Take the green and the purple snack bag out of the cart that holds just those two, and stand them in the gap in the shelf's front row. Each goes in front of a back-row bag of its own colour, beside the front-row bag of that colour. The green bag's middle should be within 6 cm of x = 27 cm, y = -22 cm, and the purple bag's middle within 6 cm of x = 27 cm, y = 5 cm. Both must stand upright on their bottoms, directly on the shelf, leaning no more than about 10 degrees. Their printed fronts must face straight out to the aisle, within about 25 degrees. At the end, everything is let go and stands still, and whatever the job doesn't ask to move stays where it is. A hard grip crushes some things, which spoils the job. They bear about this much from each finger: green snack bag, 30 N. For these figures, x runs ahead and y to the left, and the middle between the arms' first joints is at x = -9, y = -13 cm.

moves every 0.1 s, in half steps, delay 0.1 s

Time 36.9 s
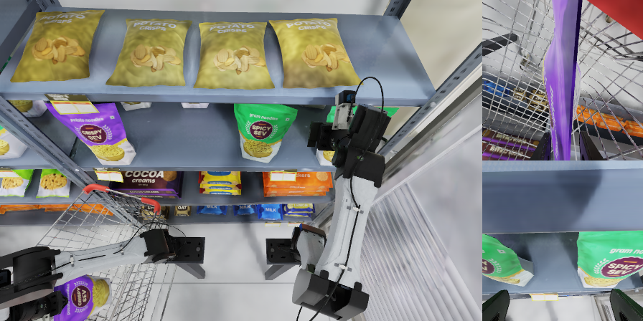C561 R564644359500558581600502499092 L354752252504599512404507473024

L503500499500500500492
L504500500501500498492
L504500500501500498494
hold
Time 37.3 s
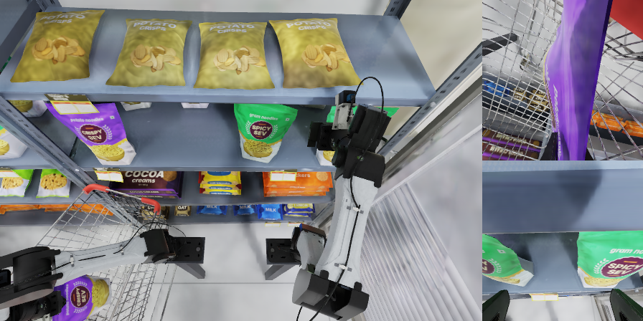C561 R564644359500558581600502499092 L355752252504599512404507473014

hold
L498474496500500500495
L494446491500502500506
L487402487
L468360480495504509500
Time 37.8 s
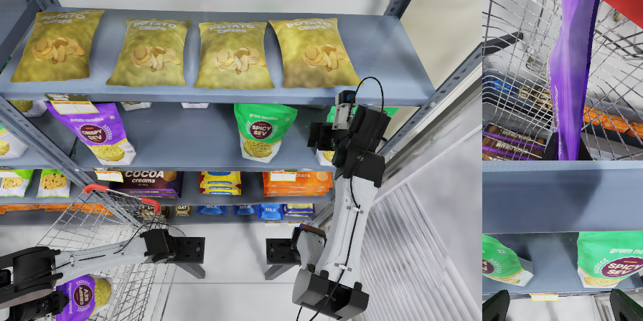C561 R564644359500558581600502499092 L358751254510598515405514473014

L448370470490504520500
L435350468485506528500
L447340475484508526500
L473326495485516517500
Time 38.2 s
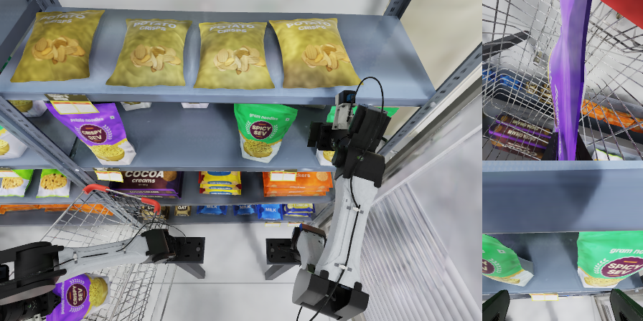C561 R564644359500558581600502499092 L358734253511598515404515475014

L478322505481520519500
L483328525479528522500
L489332545479534522500
L508346559483538520500
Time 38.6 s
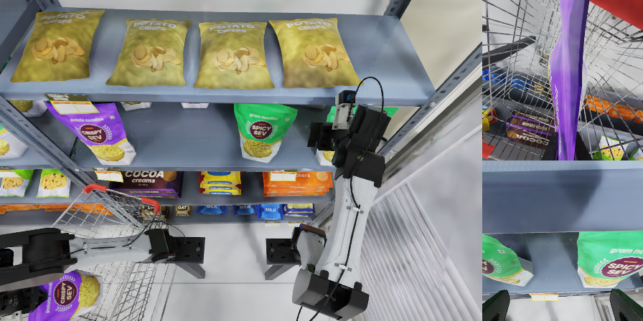C561 R564644359500558581600502499092 L359712258510599509402511485014

L528362569486540515500
L547380573488540512500
L558392578489542510500
L553410570491538511500
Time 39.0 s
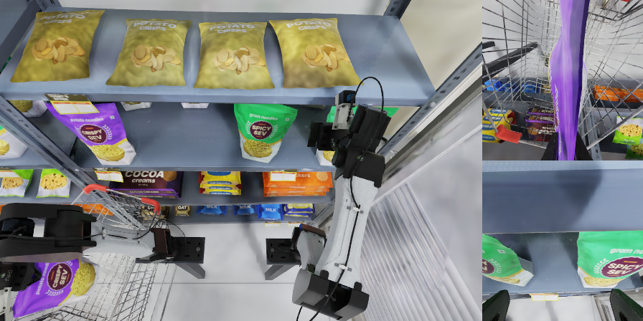C561 R564644359500558581600502499092 L365696269508600505400508503014

L548422564491536511500
L543432557491532511500
L530450535492524509500
L533452534494524510500
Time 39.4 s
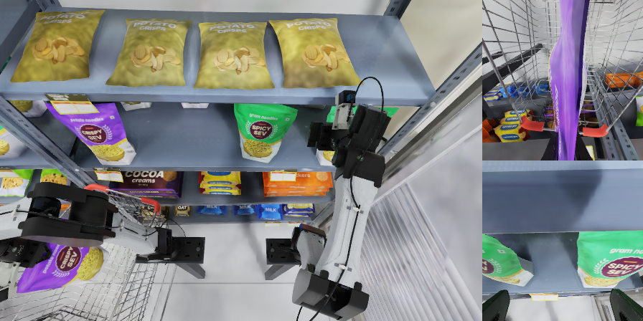C561 R564644359500558581600502499092 L373687281508600502402507521014

L539452540494526510500
L551446555494530510500
L534454540495522511500
L534456537497522512500
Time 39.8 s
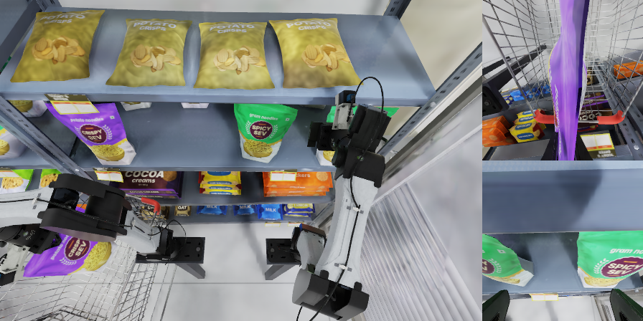C561 R564644359500558581600502499092 L381681290507600500406506535014

L542458539498526511500
L557454553498532511500
L541460537498524511500
L539460536501524514500
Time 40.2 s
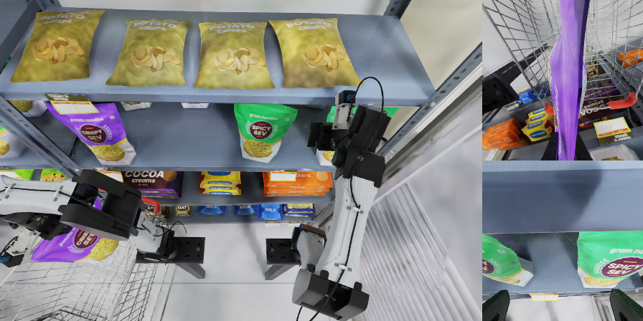C561 R564644359500558581600502499092 L388677298505600500412505547014

L546462540502526513500
L559458550502530513500
L563454550504532516500
L560454551507532519500
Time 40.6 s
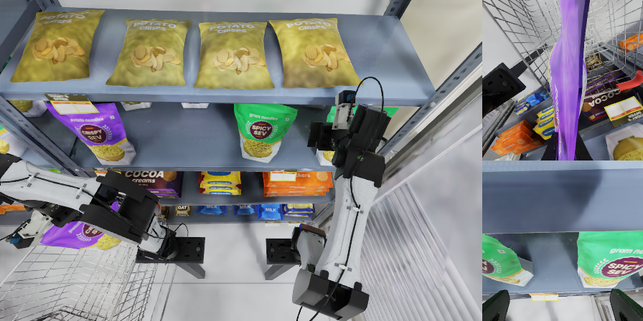C561 R564644359500558581600502499092 L395673304502600500419502559014

L556458543508528517500
L557458544510526518500
L560458548513526517500
L552462541514522516500
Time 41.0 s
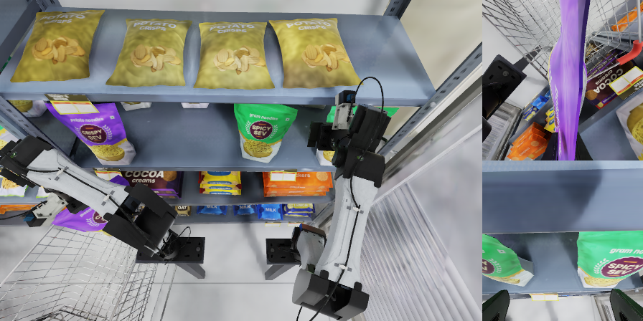C561 R564644359500558581600502499092 L405668312496600503432495573014

L553458540517522515500
L556456543518524516500
L549458539518520516500
L549454542522520514500
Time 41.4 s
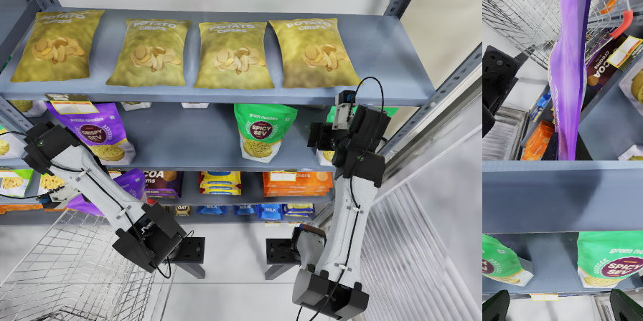C561 R564644359500558581600502499092 L416663320491599511448486584014

L552450546523520512500
L547448543523518512500
L548442548526520511500
L552438553527522509500
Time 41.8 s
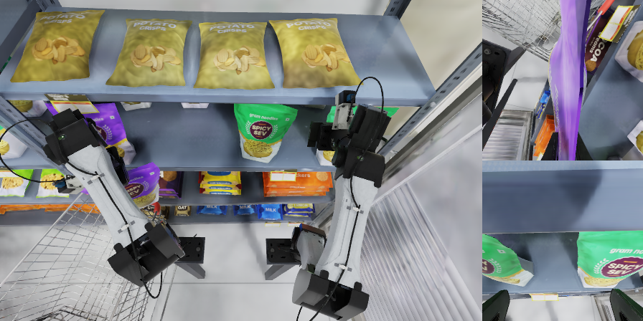C561 R564644359500558581600502499092 L424660326491598517461481590014

L550440552525520508500
L553444556521520504500
L555448559518518502500
L558452566516520500500
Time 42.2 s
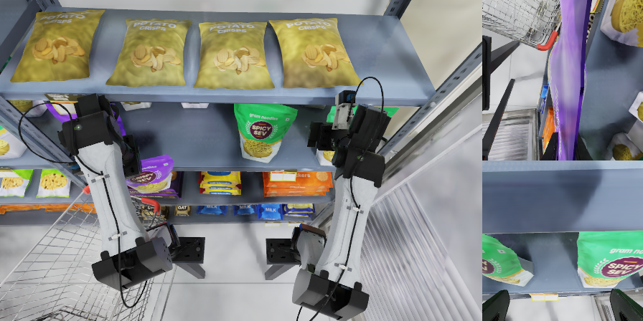C561 R564644359500558581600502499092 L433655334494597523475476594014

L536460548515510502500
L534462549514508504500
L540462557514510504500
L548462567514514504500
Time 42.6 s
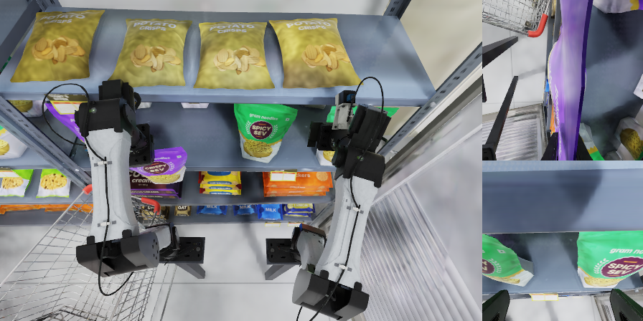C561 R564644359500558581600502499092 L442654341498597523486477596014

L535464554515508502500
L527464547517504503500
L523464542517504503500
L524466545518504504500
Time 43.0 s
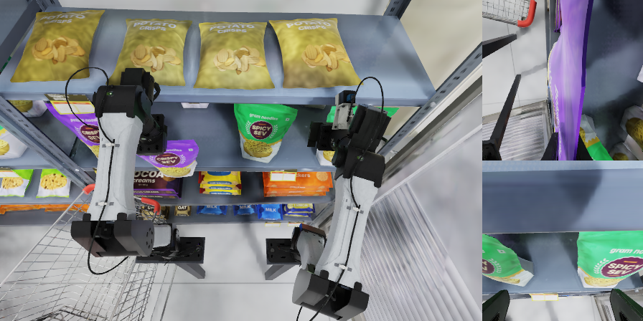C561 R564644359500558581600502499092 L449653348501598522495478597013

L521468543518502504500
L516466535517502503500
L512464531517500503500
L509464531517500503500
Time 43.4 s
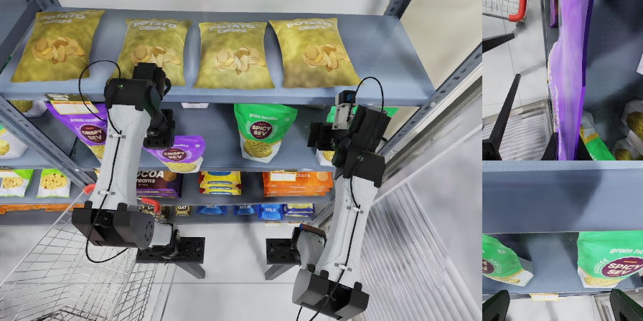C561 R564644359500558581600502499092 L453654352501598522498478598013

L508466529518500504500
L508466529518500504500
L510466530517500503500
L505466526517498503500
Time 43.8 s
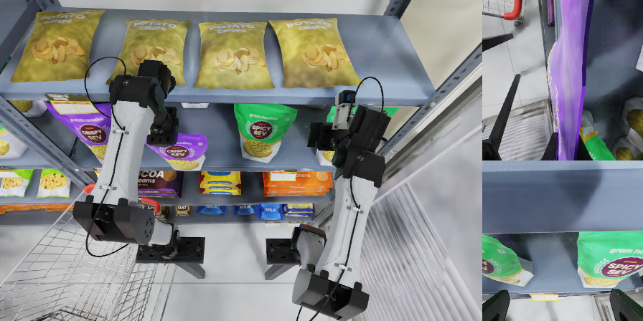C561 R564644359500558581600502499092 L455654354501598522500478598013

L501466522517498503500
L498464518517498503500
L498464518518498504500
L500464516517498503500
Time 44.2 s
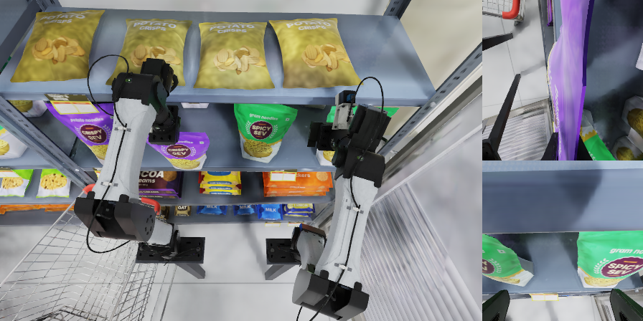C561 R564644359500558581600502499092 L455654355501598522501478598013

L498466515517498503500
L497472512515496502500
L498482508511498502500
L499488502506498501500
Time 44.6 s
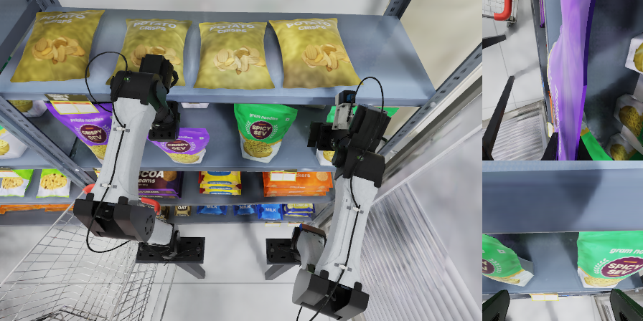C561 R564644359500558581600502499092 L455651357500596527500473596013

L498490499
L499492497
L499494497
L499496497
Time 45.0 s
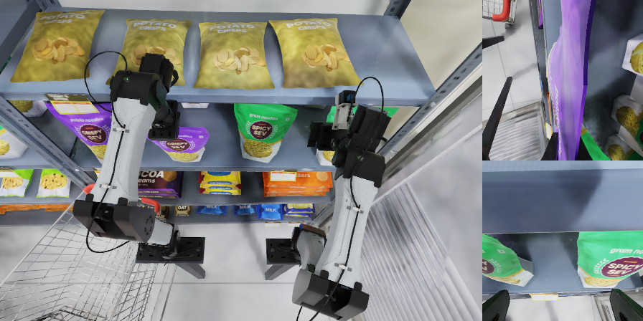C561 R564644359500558581600502499092 L455650357499596529500471596013

hold
hold
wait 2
L500508500
L500514500
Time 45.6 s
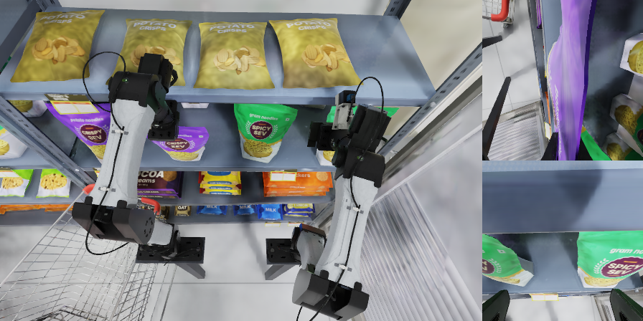C561 R564644359500558581600502499092 L455649357500595530500470595013

L501516498
L500524493
L499532490491500499500
L500532493493500500500
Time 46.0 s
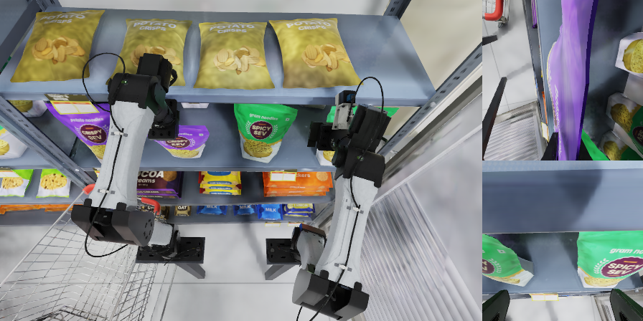C561 R564644359500558581600502499092 L455650358500595532500468595013

L500532493493500500500
L499532490493500500500
L499530490493502500500
L499532490493500500500
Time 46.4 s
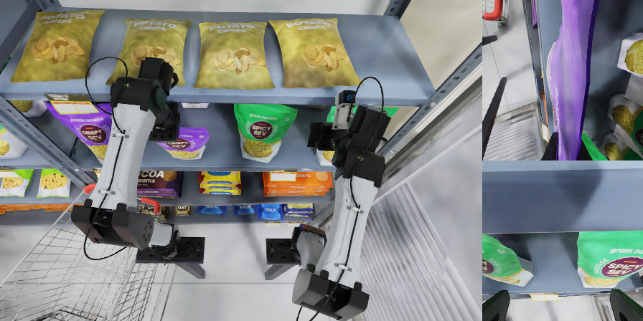C561 R564644359500558581600502499092 L455652358500595532500468595013

L500532493493500500500
L500530493493502500500
L499532490493500500500
L499534490493500500500
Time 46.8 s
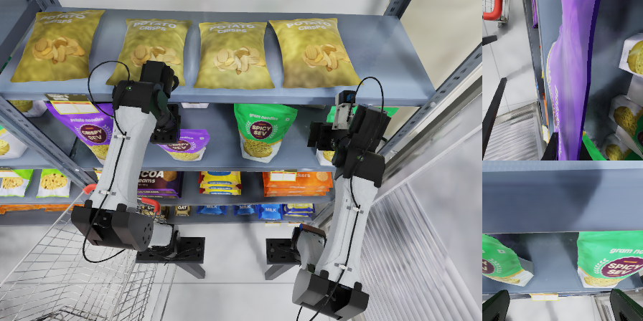C561 R564644359500558581600502499092 L455654358500595532500468595013

L499530490493500500500
L499532490491502499500
L500536493490500501500
L501538491490500501500
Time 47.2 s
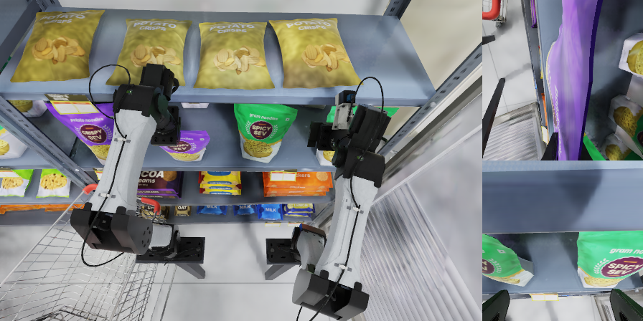C561 R564644359500558581600502499092 L455655358500594534500466594013

L500500500500500500500
hold
hold
hold
L501500514509500501539
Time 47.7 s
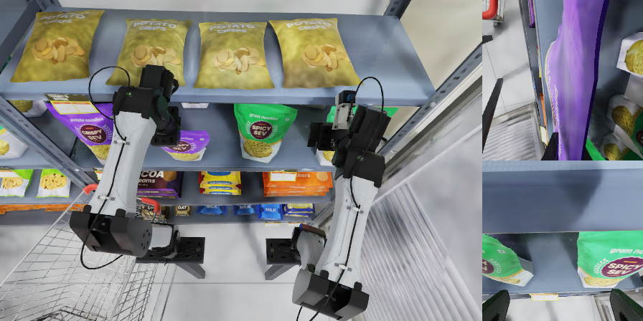C561 R564644359500558581600502499092 L455655358500594535499465594013

L500500526519500500539
L500508526526500500520
L498530518525500501500
L499538513525500501500
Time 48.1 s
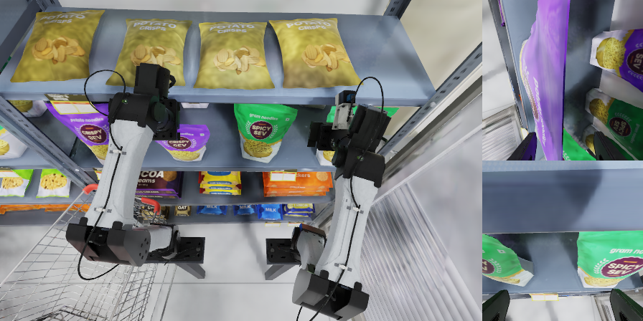C561 R564644359500558581600502499092 L455649364501584554499446584052

L499534513527500502500
L497528512528500503500
L496524514528500503500
L497526517528500503500
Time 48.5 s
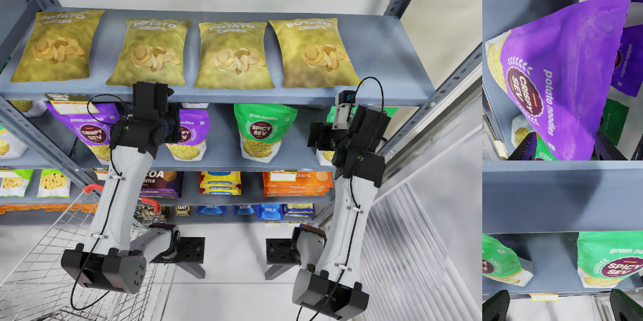C561 R564644359500558581600502499092 L456646368501565576497424565052

L498526522530500504500
L498518499516500505500
L498506473
L498494450495500504500
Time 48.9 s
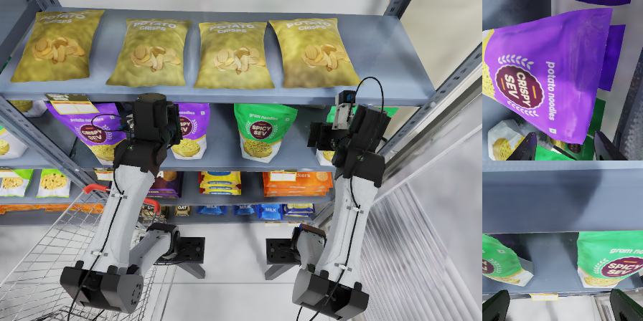C561 R564644359500558581600502499092 L455643369501551586497414551052

L499488436492502505500
L500494446493500503500
L500508462495500501500
L500526477490500501500
